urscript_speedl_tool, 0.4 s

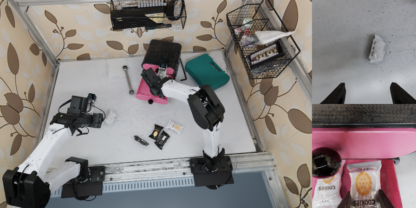R 25 851 633, 18 66 73, 97 -1 -24, 32. L -309 840 407, 9 88 47, 98 0 -20, 63. Camera 969, -1 87 50, 100 1 0

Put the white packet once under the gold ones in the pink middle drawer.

speedl(in_tool([-0.003, -0.002, 0.040, 0.01, 0.00, 0.01]), a=5) # right
rq_move(176) # right
speedl(in_tool([0.000, 0.000, 0.000, 0.00, 0.00, 0.00]), a=5) # left
rq_move(74) # left
